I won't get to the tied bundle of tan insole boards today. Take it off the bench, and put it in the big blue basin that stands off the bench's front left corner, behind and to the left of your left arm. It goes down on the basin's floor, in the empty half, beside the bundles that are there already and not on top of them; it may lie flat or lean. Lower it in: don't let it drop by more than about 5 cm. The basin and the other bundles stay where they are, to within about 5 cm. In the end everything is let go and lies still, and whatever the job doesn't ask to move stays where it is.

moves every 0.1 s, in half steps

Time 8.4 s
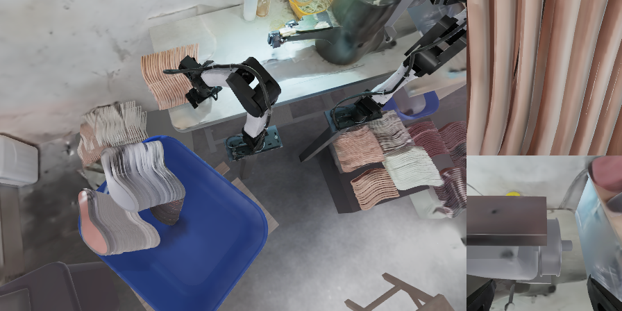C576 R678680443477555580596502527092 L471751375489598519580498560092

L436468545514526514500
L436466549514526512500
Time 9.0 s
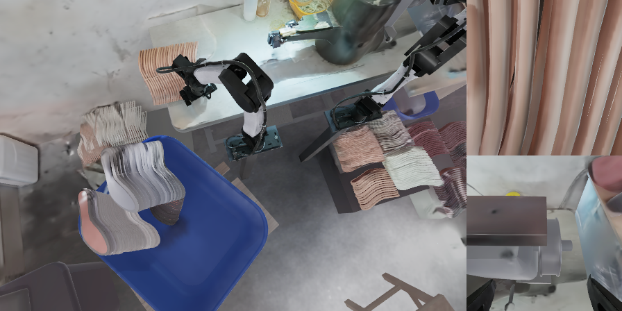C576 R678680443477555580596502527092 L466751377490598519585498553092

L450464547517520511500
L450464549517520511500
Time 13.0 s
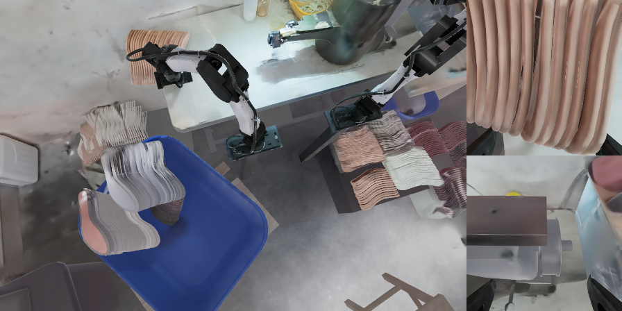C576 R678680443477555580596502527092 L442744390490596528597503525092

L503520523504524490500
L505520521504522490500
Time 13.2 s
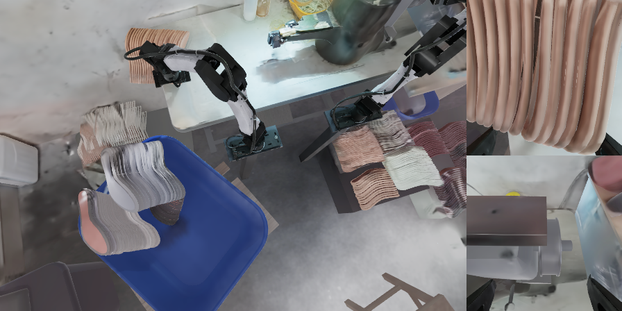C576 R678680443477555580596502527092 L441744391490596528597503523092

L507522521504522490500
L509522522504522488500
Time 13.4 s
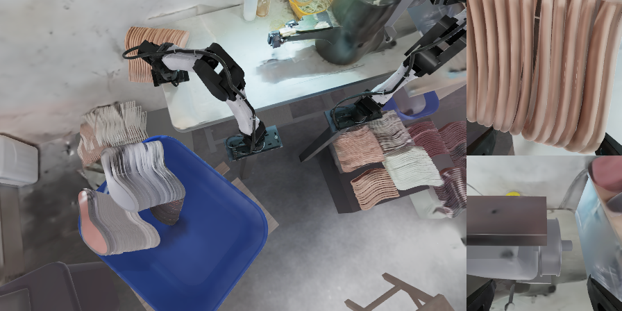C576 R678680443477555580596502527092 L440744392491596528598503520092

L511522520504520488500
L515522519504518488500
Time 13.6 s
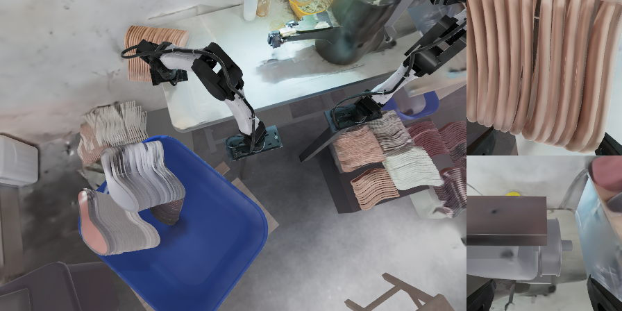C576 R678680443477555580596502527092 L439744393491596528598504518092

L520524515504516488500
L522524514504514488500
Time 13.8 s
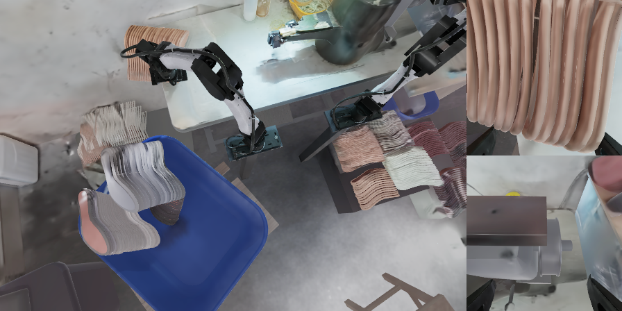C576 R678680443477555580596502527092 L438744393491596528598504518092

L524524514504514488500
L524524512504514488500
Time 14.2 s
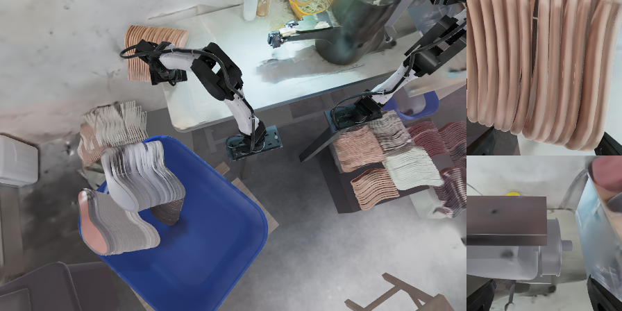C576 R678680443477555580596502527092 L438744393492596529599504516092

L522522514504510488500
L522522512504508488500
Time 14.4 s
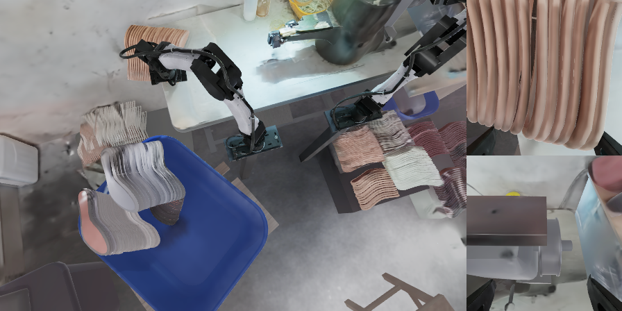C576 R678680443477555580596502527092 L438744393493595529599503515092

L522524512504508488500
L522524512502506490500
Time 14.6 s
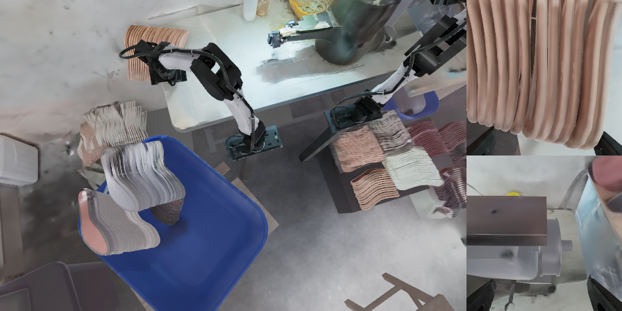C576 R678680443477555580596502527092 L438744393493595529599503515092

L524522512502506490500
L524522512502506490500
L522516499504504490500
L523508485504502490500
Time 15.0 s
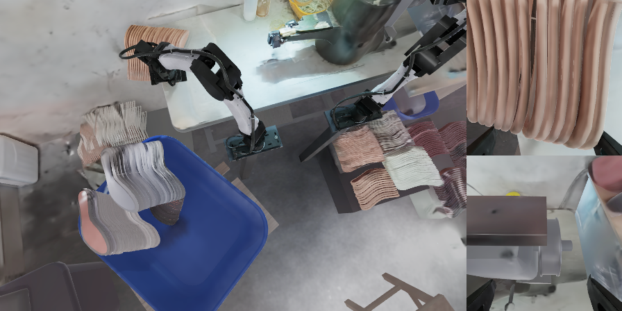C576 R678680443477555580596502527092 L438744393493595530599502515092

L519496467508498489500
L516484448510492489500
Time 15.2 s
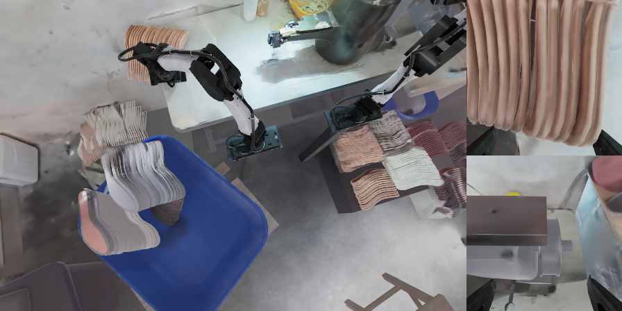C576 R678680443477555580596502527092 L438743393496594534599500514092

L511476445519478485500
L503472442525464482500
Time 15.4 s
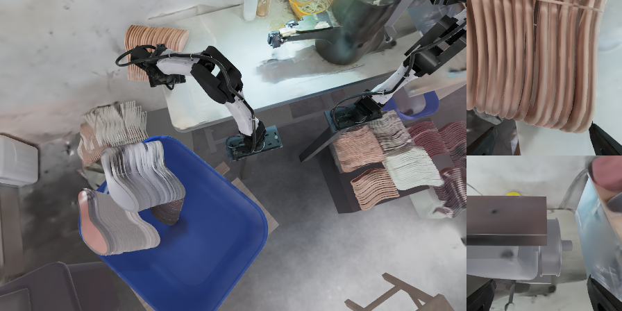C576 R678680443477555580596502527092 L437740391496591541599497516092

L496478449532448475500
L499484455537438467500
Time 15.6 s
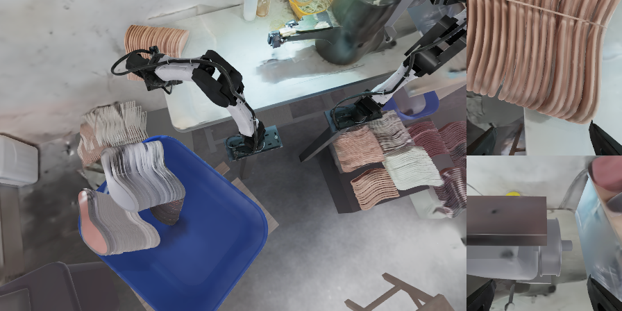C576 R678680443477555580596502527092 L434737389494586551596492525092

L502488464543434460500
L503486466546432454500
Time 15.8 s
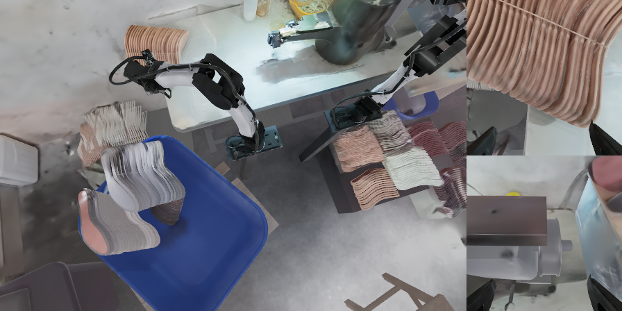C576 R678680443477555580596502527092 L431735388490578562592483536092

L503488468546430450500
L503488468549430447500
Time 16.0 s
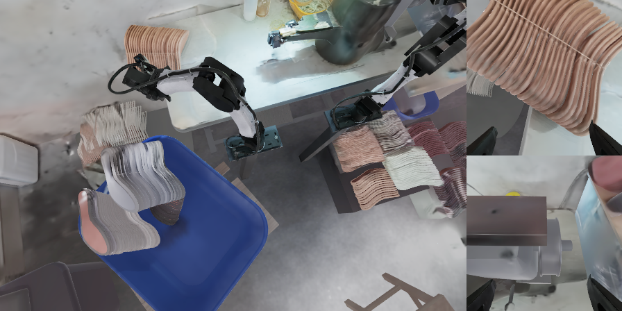C576 R678680443477555580596502527092 L429732388485568571585471545092

L500498472548436439500
L496508475549444431500
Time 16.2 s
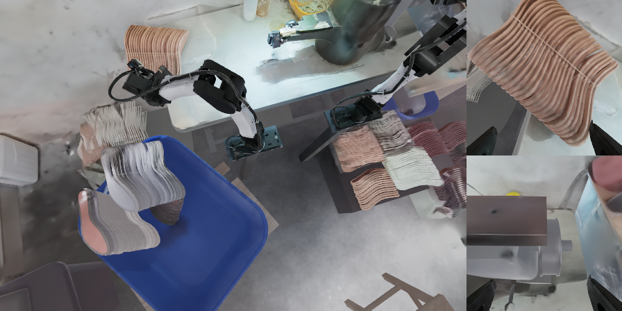C576 R678680443477555580596502527092 L426729387481558579576458549092

L489522482550454423500
L484542487554464413500
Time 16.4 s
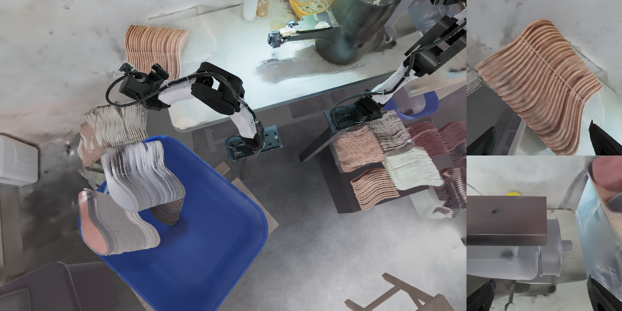C576 R678680443477555580596502527092 L422726388480546586568443547092

L483564491555470405500
L479562493555474403500
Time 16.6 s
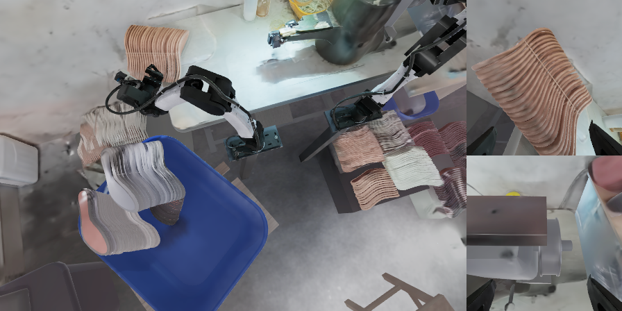C576 R678680443477555580596502527092 L417728389482534592557427538092

L481560495554478401500
L482568497551482395500
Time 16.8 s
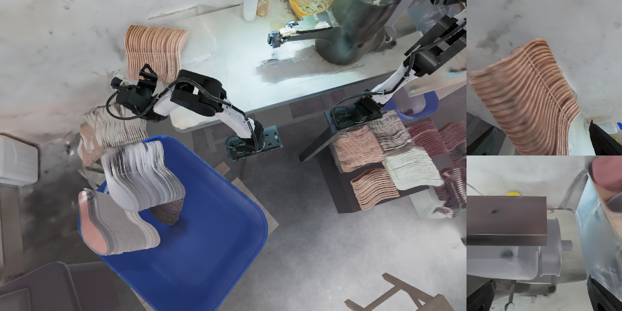C576 R678680443477555580596502527092 L414729391484520597548416525092

L490588496541490395500
L494600499530494395500
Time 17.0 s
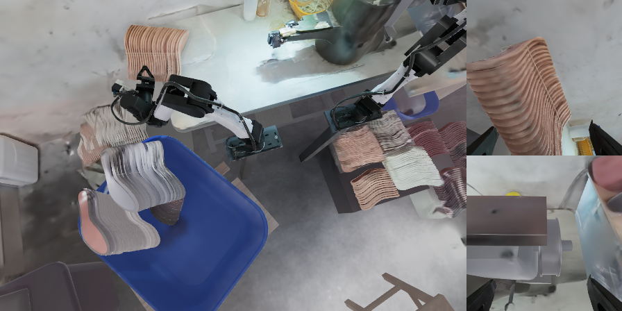C576 R678680443477555580596502527092 L413735392489510599533407513092

L492586497520496410500
L489568494514494425500
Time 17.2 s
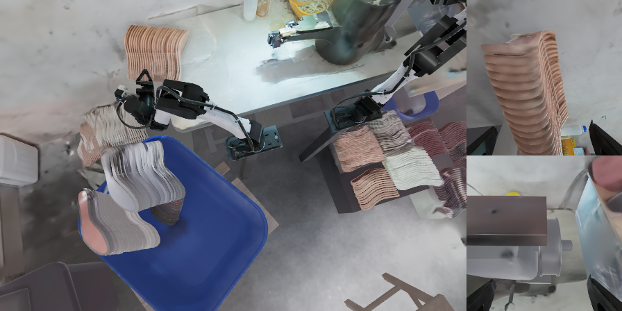C576 R678680443477555580596502527092 L413741393493506600519402507092

L489544490507492444500
L490530488500488458500
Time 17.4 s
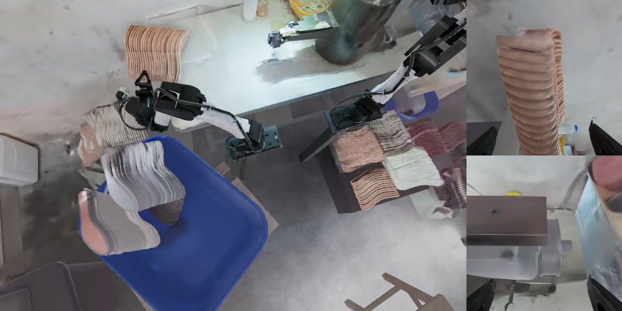C576 R678680443477555580596502527092 L413743393495504600509401505092

L490522488499486469500
L488520488497486477500
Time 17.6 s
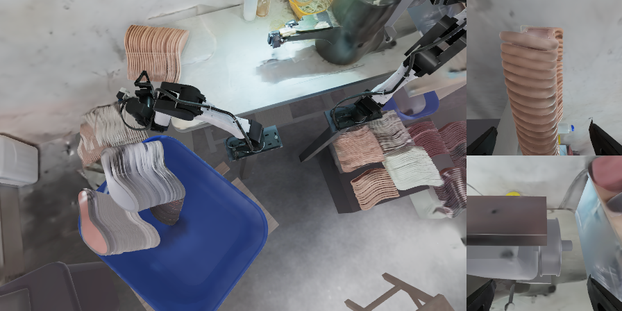C576 R678680443477555580596502527092 L413743393495504600506400504092

L486522488497486479500
L486522488497484481500
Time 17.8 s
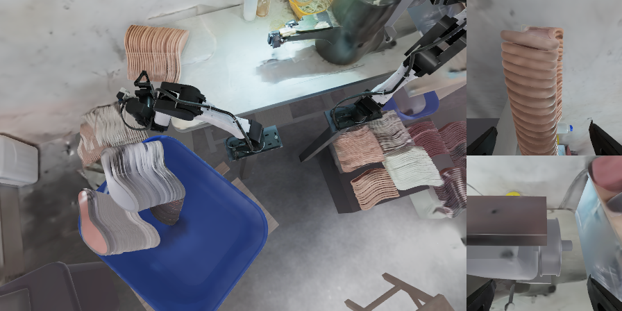C576 R678680443477555580596502527092 L413743393495504600504400504092

L486522488497486483500
L490520488498488488500
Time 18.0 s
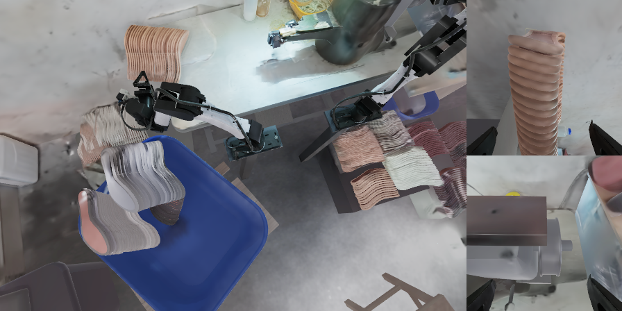C576 R678680443477555580596502527092 L412743393493505600501400505092

L494518489497490491500
L499514492499494494500
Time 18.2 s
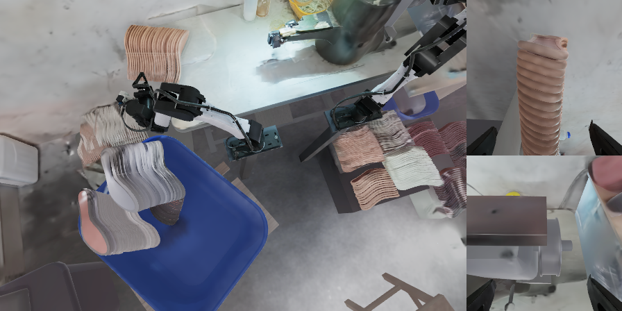C576 R678680443477555580596502527092 L411745392490505599498400505092

L503510496
L504506499
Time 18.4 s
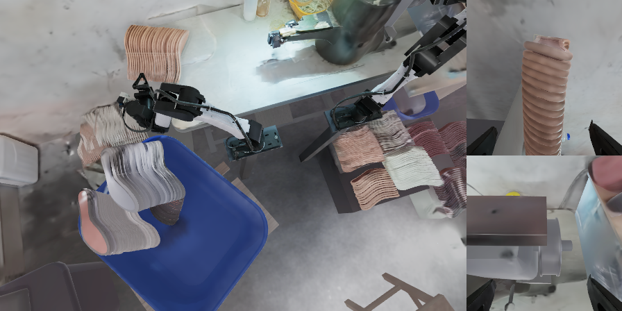C576 R678680443477555580596502527092 L411745392489506599497400506092

L504502499
hold
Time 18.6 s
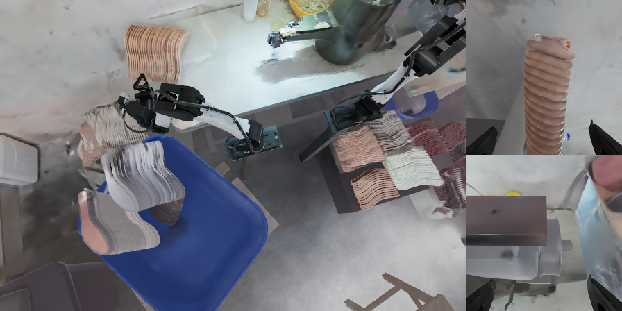C576 R678680443477555580596502527092 L412746392489506599497400506092

hold
hold
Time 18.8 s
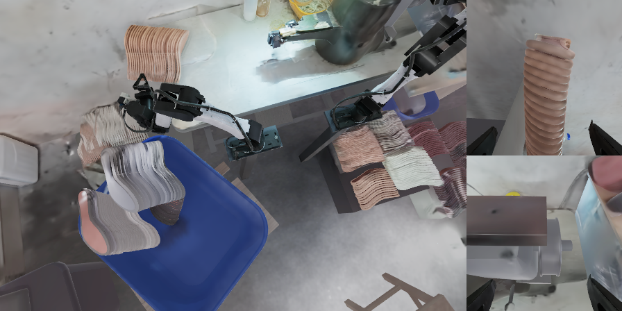C576 R678680443477555580596502527092 L412746392489506599497400506092

hold
L500498514
L498498526500504500500
L493498547
L486494567502506502500
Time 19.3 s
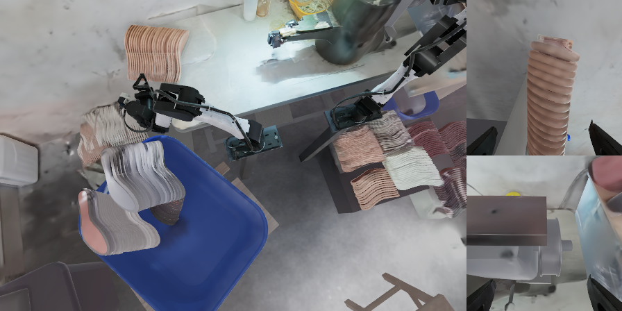C576 R678680443477555580596502527092 L411747393489506599496400506092

L485488585501508504500
L484486589502508502500
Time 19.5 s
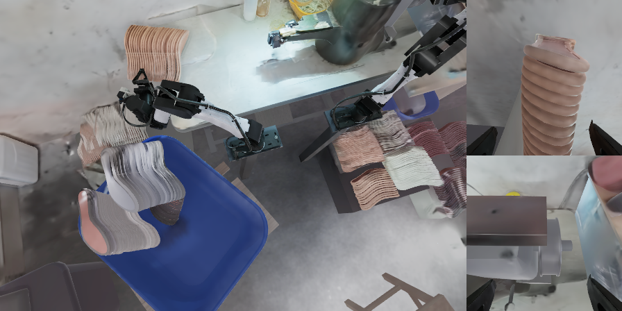C576 R678680443477555580596502527092 L410747400492506600497400506092

L484486578502506502500
L485486571504504503500
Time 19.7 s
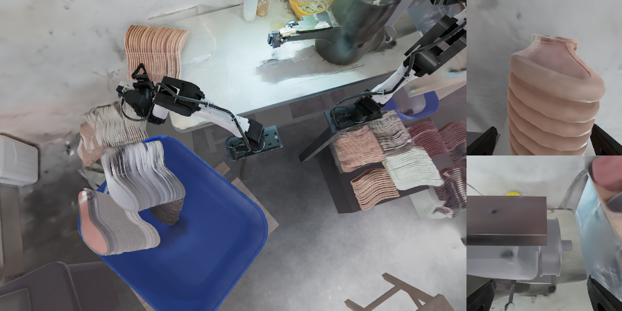C576 R678680443477555580596502527092 L409747405494505600497400505092

L487488557
L489488547502504502500
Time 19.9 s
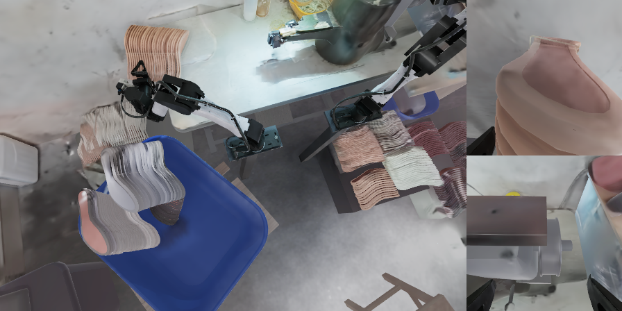C576 R678680443477555580596502527092 L409747408494505600496400505092

L491486533
L494484525
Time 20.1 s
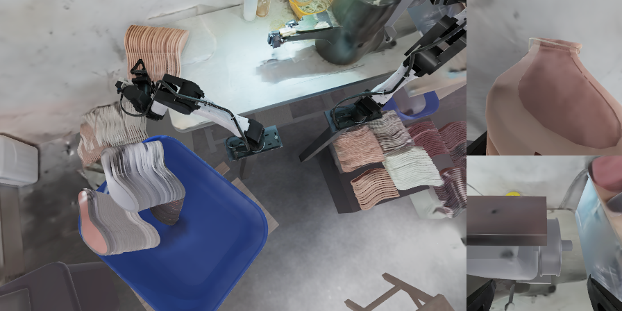C576 R678680443477555580596502527092 L408747409494505600496400505092

L497486522
L499488522
L499488522
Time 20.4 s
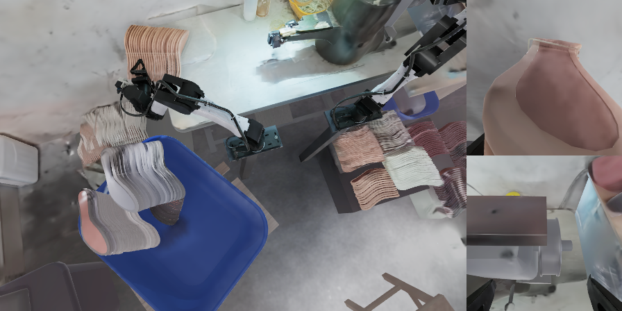C576 R678680443477555580596502527092 L408747409494505600497400505092

L499488520
L499490518
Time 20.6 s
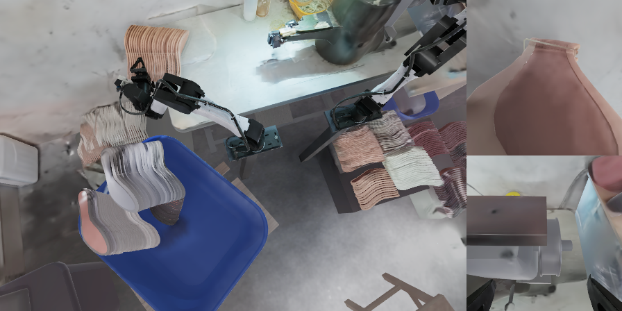C576 R678680443477555580596502527092 L408746410495505600497400505092

L498494510
L499494508
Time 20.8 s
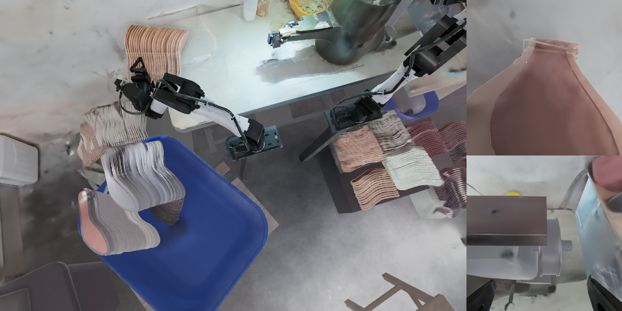C576 R678680443477555580596502527092 L408746411495505600497400505092

L501494508
L503496507
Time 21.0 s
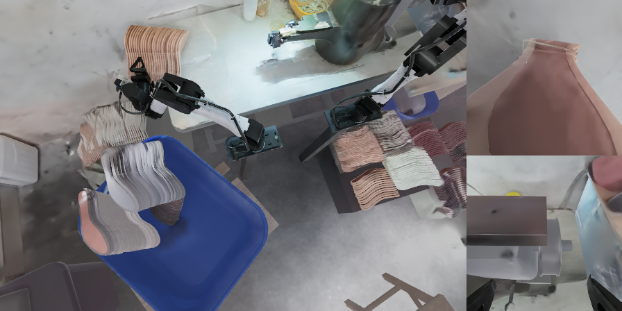C576 R678680443477555580596502527092 L408746411495505600497400505092

L503496507
L503496507
L501496506
L501496504
L501496504
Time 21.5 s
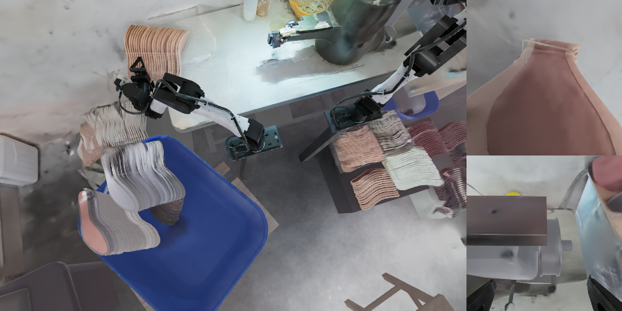C576 R678680443477556580596502527092 L408746411496505600498400505092

L501496504
L501496504
L501496504
hold
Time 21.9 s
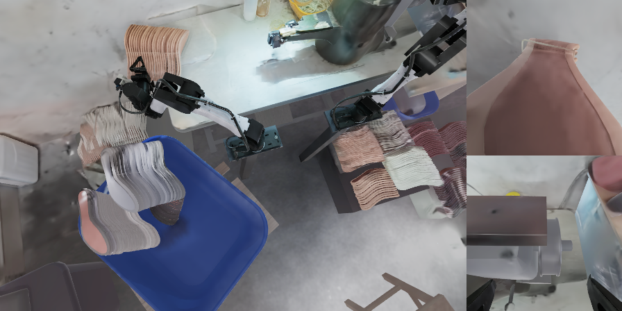C576 R678680443477556580596502527092 L408745411496505600498400505092

hold
hold
hold
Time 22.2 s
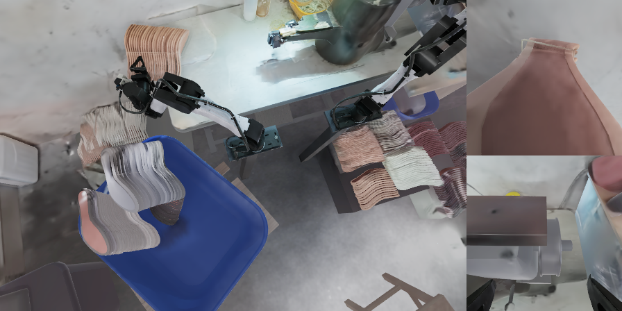C576 R678680443477556580596502527092 L408745411496505600498400505092

L500498500500500500460
L500498500500500500460
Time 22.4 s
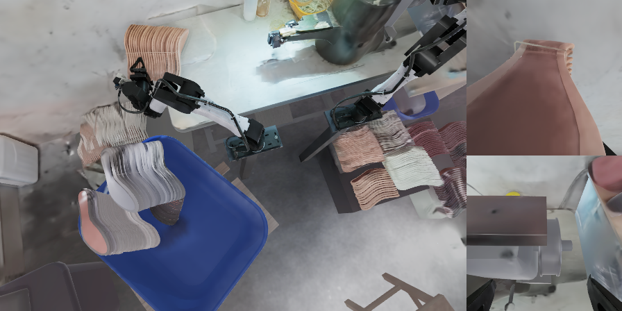C576 R678680443477556580596502527092 L407744412496504600498400504066

L504506499498498498460
L505506497500498500460
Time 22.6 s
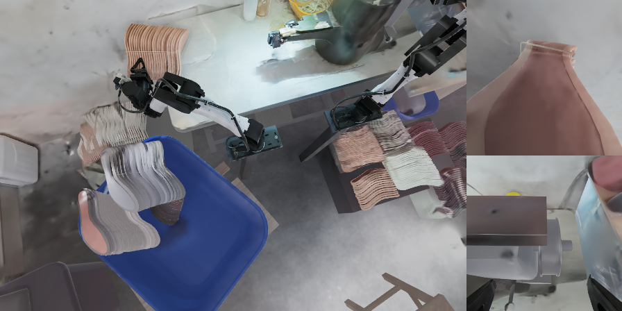C576 R678680443477556580596502527092 L407745412496504600498400504060

L505506495500500500460
L505506495500500500460
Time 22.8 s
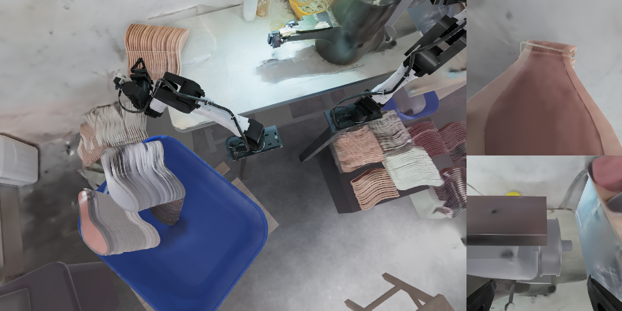C576 R678680443477556580596502527092 L407745412495504600498400504060

L505506495
L505506497
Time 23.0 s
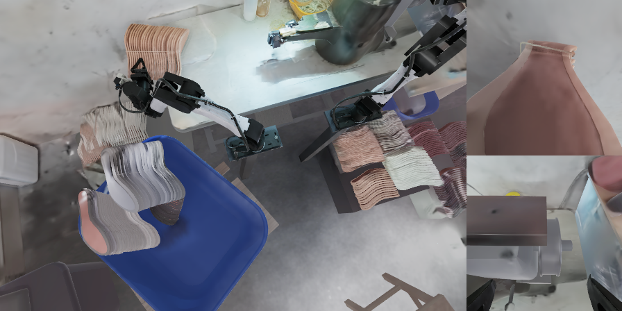C576 R678680443477556580596502527092 L407745412495504600498400504060

L503496494
L503488494
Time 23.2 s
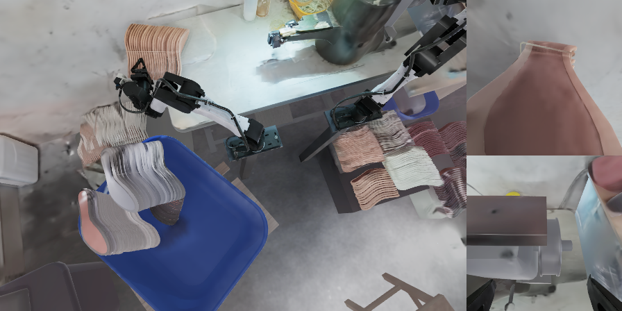C576 R678680443477556580596502527092 L407745412495504600498400504060

L503470494504500499490
L503452492506500499490
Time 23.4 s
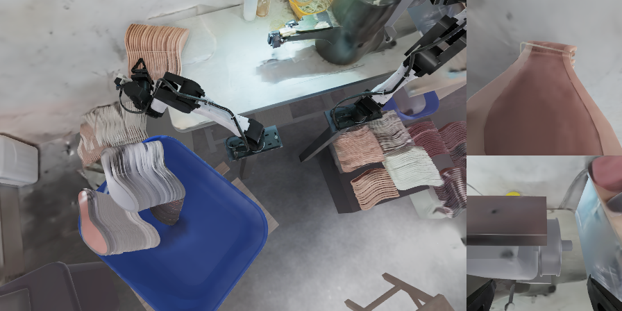C576 R678680443477556580596502527092 L408745412494504600498400504060

L506420489508500499490
L506388485510500500490
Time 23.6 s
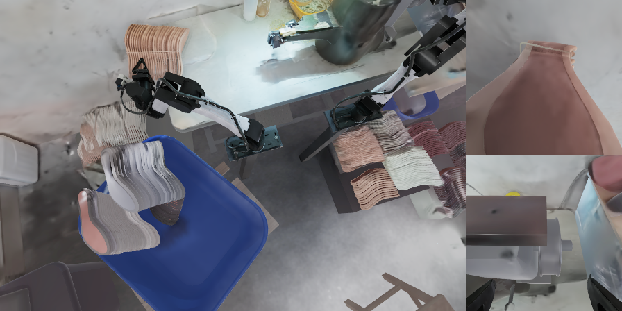C576 R678680443477556580596502527092 L409745411492504600498400503060

L510354477508498499490
L503356478510500502490
